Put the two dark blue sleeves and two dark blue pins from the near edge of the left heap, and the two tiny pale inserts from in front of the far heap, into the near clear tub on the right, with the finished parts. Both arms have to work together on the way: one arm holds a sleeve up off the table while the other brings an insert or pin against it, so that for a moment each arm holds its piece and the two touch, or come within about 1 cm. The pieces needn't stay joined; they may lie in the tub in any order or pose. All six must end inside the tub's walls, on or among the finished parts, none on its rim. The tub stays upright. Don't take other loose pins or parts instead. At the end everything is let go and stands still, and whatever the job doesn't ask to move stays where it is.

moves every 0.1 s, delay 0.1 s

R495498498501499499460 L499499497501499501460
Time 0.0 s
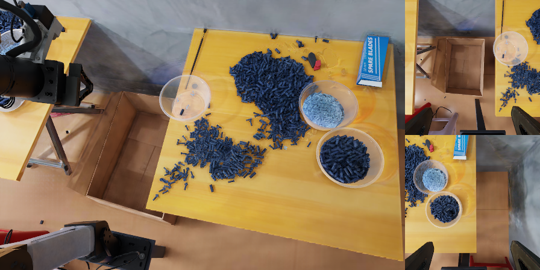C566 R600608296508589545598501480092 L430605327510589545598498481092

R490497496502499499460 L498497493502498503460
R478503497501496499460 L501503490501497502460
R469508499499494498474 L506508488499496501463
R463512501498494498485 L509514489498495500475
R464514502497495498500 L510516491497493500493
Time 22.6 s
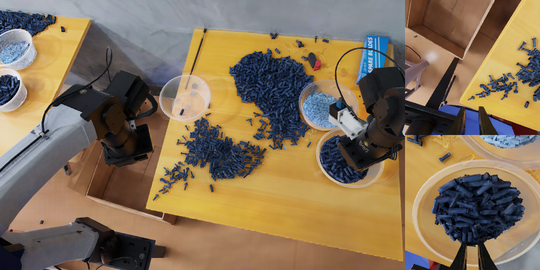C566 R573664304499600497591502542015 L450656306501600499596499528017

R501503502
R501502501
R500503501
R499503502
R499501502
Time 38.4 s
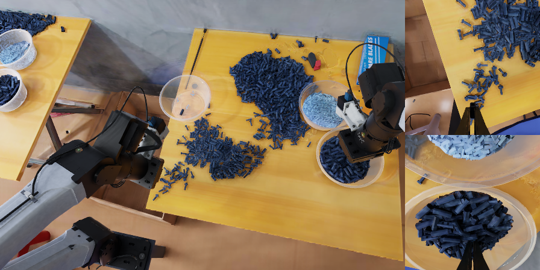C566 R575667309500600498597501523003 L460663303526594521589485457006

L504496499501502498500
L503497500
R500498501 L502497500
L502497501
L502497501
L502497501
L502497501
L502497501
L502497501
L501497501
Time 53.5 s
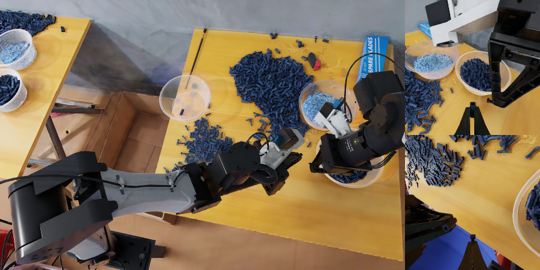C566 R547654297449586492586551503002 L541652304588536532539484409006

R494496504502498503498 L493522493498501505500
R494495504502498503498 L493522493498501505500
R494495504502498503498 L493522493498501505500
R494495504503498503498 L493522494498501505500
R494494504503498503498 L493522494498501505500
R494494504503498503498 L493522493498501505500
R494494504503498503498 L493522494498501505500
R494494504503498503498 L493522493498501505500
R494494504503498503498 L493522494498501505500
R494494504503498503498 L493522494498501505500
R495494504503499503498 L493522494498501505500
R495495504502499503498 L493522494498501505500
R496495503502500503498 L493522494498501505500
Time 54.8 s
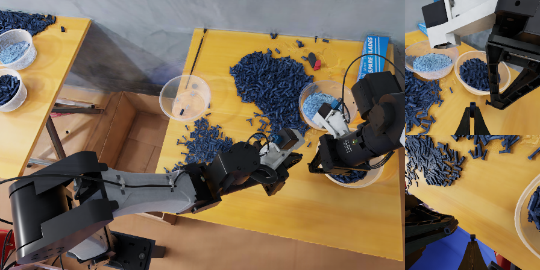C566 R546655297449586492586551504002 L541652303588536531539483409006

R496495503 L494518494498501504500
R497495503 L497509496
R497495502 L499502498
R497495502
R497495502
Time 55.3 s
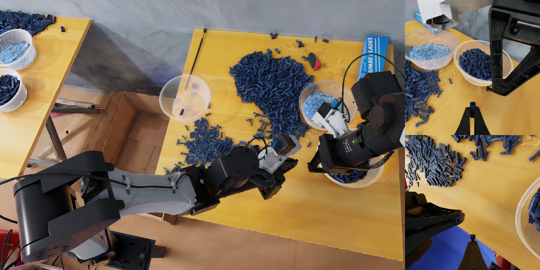C566 R546654297449585492585552504002 L539657302587540530539483409006

R497495502
R498496502
R499496502
R499497502
R500497502
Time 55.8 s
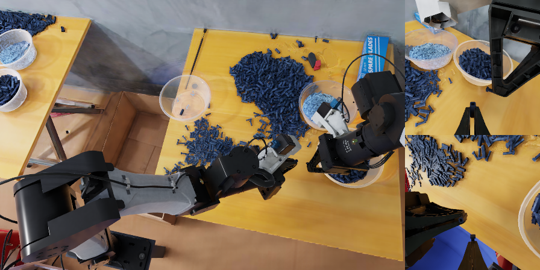C566 R546654297447585492585553504002 L539657302587540530539483409006

R500497502
R500497502
R497499503
R495501504
R495501503
R495502501
R494504502
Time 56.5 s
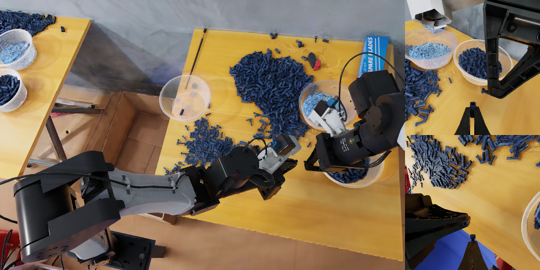C566 R544654299447585494584553507002 L539657302587540530539483409006

R495504501
R496505500497502499498
R496506500497502499498
R496506500497502499498
R497506500497502499498
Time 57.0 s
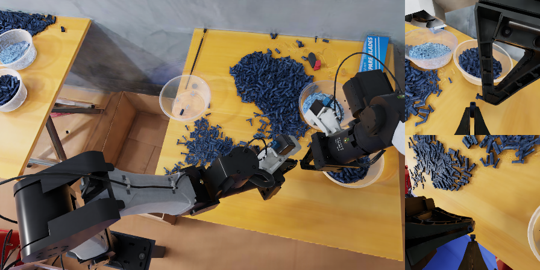C566 R542654299447585494584553508002 L539657302587540530539483409006

R499505500497502499498
R500505500497502499498
R501504500
R501504500
R501504500
R501504500
R501504500
R501504500
R501503500
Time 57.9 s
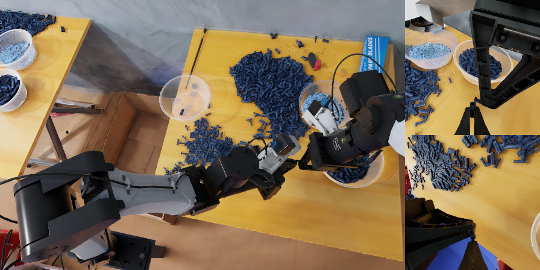C566 R541655299447585493584553506002 L539657302587540530539483409006

hold
hold
hold
R508496505501500500498 L504495501
R516491509503501500498 L508491503502500500500
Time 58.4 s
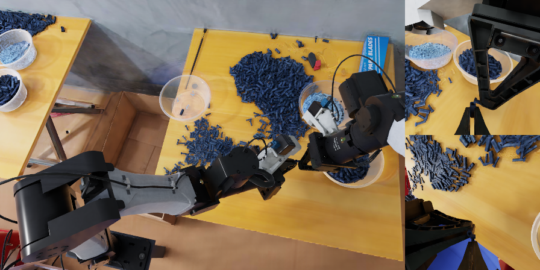C566 R541656299447585493584553504002 L539657302587540530539483409006

R528490512504501500498 L517488506502500502500
R538489514506501500498 L526482510503499503500
R544492514506499500498 L535478512503499503500
R545494513506497499498 L537483512503500505500
R545495513507497499498 L536488511503500506500
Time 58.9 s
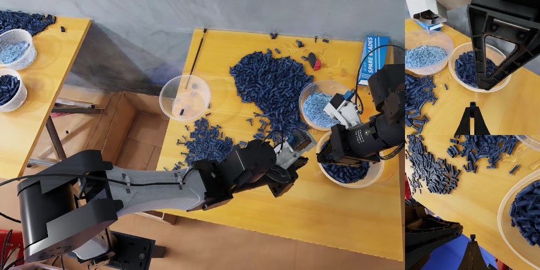C566 R553654303446584496584554501002 L546655302584546528539484409006

R545498513508496499498 L539490511503500506500
R546500512508496499498 L542491511503501507500
R536500509506496498498 L533492510503501505500
R534503509507496498498 L531495510503501506500
R534506511508497498498 L532499510503501508500
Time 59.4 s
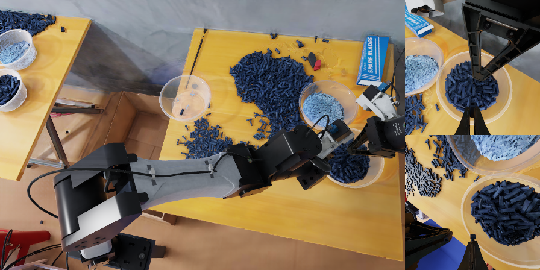C566 R569655307446584500584554503002 L559653305579556525538487409006

R534513508507498498498 L533504508502502508500
R530519503505498499498 L530507505501503508500
R521518501505498501498 L523505508503503508500
R514518498505499503498 L520501510505502508500
R506516495503499503498 L513503508504502505500
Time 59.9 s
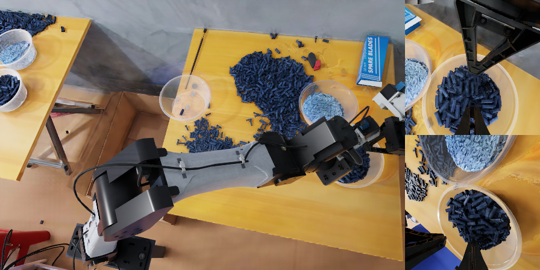C566 R579660310447584506585553507002 L568657306571567522537491408006

R501511495501499502498 L509506505503501503500
R498508496 L504511503501501503500
R498506497500498501498 L503512502
R498506496 L504510502
R499506496 L503509501501501502500
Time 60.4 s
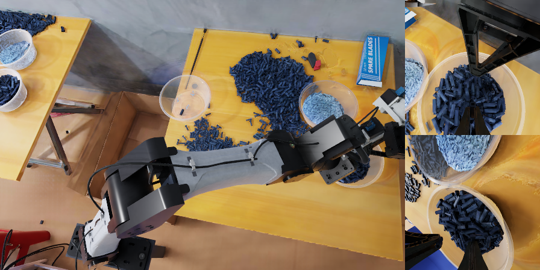C566 R580664310446584507584553508002 L569660307568570521536492407006

R499507496 L502512501
R498509495499498500498 L502515500500501503500
R498509495 L501515500
R498507495 L502513500
R498505495 L502510500
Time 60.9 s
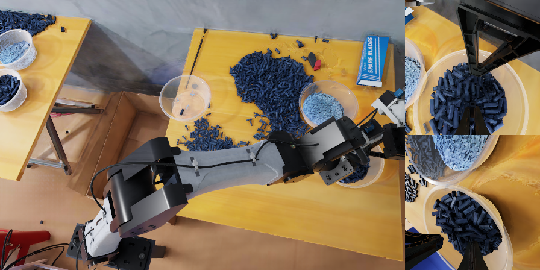C566 R580666310446584507584553508002 L569662306568571521536493407006

R498504496 L502509501
R498504496 L501508501
R498504496 L501509501
R498504496 L501508501
R498504496 L501509501
R499503496 L501509501
R500502498 L501509501
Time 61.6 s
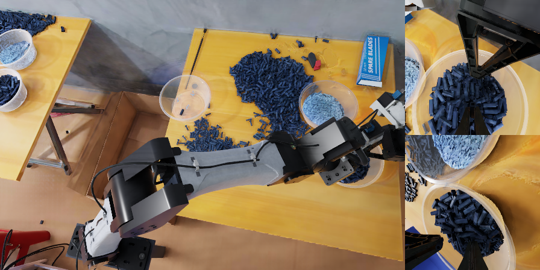C566 R580666309446584506584553508002 L569662306568570521536493407006

L501509501
L501509501
L501509501
L501507501
L501503501
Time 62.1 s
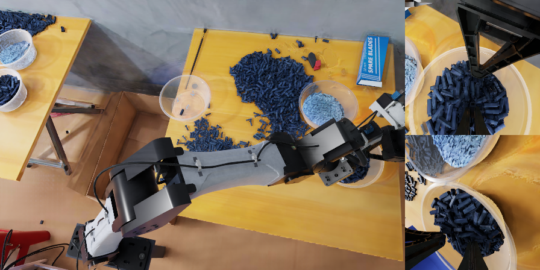C566 R580667309446584506584553508002 L569664306567572520536493407006

L502498501
L502496502
L502496502
L502496501
L502496502
L502496502
L502496502
L502496502
L502496502
L502496502
L502496501
L502497501
L501498501
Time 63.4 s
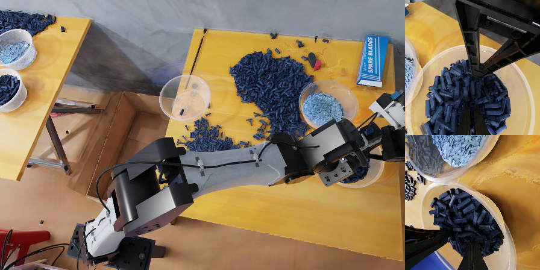C566 R580667309446584506584553509002 L569665306567572520536493407006

L501498501
hold
R500500500500500500514 L501498501500500499514
R500500500500500500513 L500499501499500500511
R500500500500500500509 L500499501499500500506
hold
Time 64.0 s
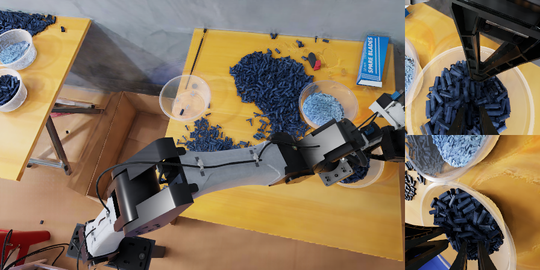C566 R580667309446584506584553509013 L570664306567572520536493407018

hold
hold
R505486502503501498500 L501482501501500496500
R511473505507502497500 L502465501502500493500
R513462506509502496500 L500454500503499491500
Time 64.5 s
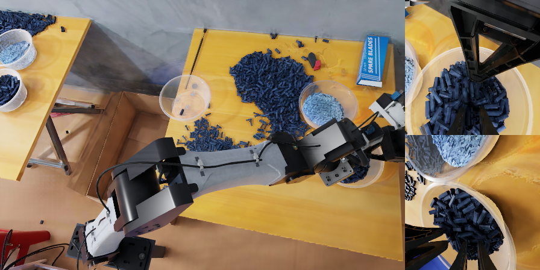C566 R580667309446584505584553509013 L570664306567572520535493407018

R515452507512502495500 L498443500503499490500
R517448507514503493500 L493436499503499489500
R518451505514503493500 L488437498503499489500
R518457502513503493500 L484448496503499491500
R519461502513503493500 L480461494502499494500
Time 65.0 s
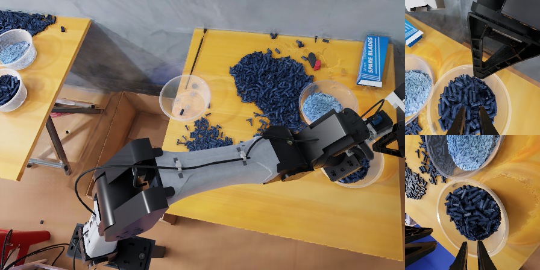C566 R583655309450585513586549511013 L570649306573564522535493406018

R521463500513503493500 L480462494502499494500
R523463500513503492500 L480456495502499493500
R523464500513503492500 L481451495503499492500
R517470501511502494500 L484461496502499493500
R509481501507501496500 L486486497500499498500
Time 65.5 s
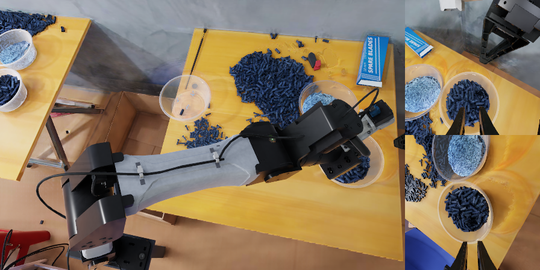C566 R590646308455586524589543512013 L566635305578557524534493406018

R503490502504500498500 L488508498499499502500
R500494502502500499500 L489519498498499504500
R499497500 L491518498498499504500
R499498500500500500500 L492517498498499504500
R499499500 L493516499499499504500
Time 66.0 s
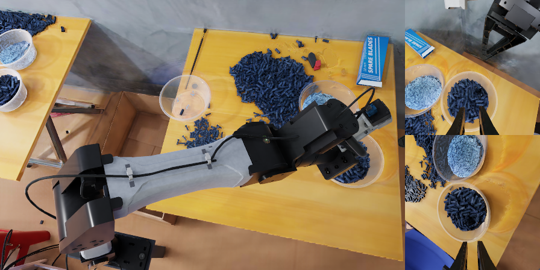C566 R591646308456586525590542513013 L564634304578557524534493406018

R499500500 L492518499498499504500
R498501500 L492521499498499505500
R498503500499500500500 L491524498498499505500
R497504500 L491526498498499506500
R497504500499500501500 L491525499498499506500
R497503500 L493520499498499504500
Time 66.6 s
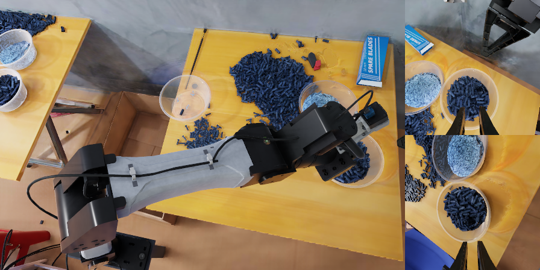C566 R591646308456586524590542513013 L563637304577559523534493406018

R498501500 L492517499498499504500
L492516499499499504500
L493515499499499503500
R498500501 L493515499499499503500
L492515499499499503500
L493514499499499503500
L493513499499499503500
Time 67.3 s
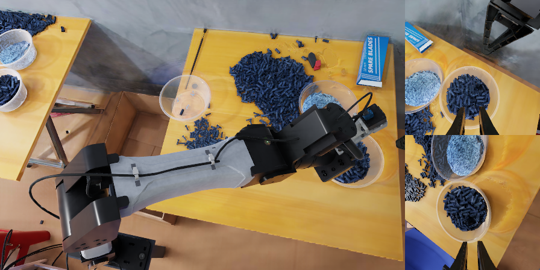C566 R590647308456586524590543513013 L563639304576560523534493406018

L494512499499499503500
L494512499499499503500
L494512499499499503500
L494512499
L494512499
L494512499
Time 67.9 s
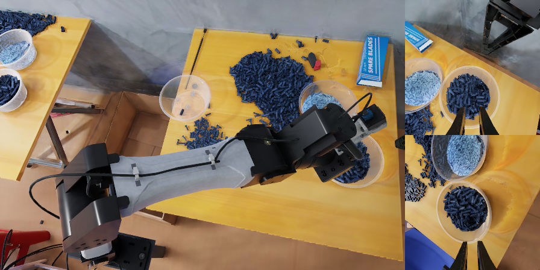C566 R590647308455586524590543513013 L563639304576561523534493406018

L495508500
L497503500
hold
hold
hold
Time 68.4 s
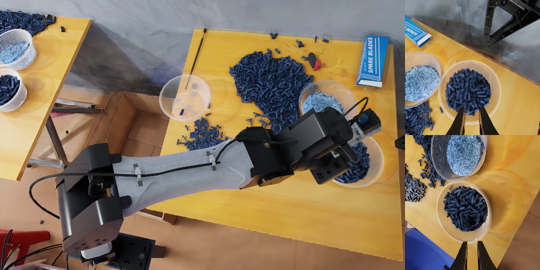C566 R590647308455586524590543512013 L562642303575563523534493406018

hold
hold
hold
L500498500
L500498500
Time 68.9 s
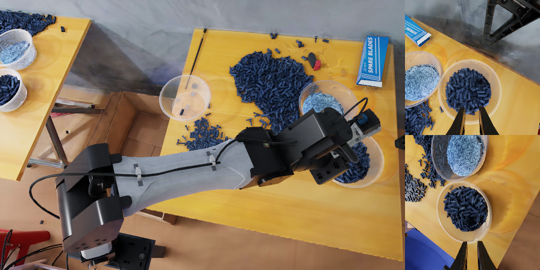C566 R590647308455586524589543512013 L562642303574563522534493406018

L500498500
L500498500
L500498500
L500497500
L500498500
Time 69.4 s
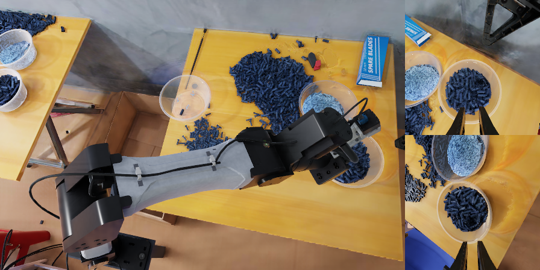C566 R590647308455586524589543512013 L561642303574563522534493406018

done
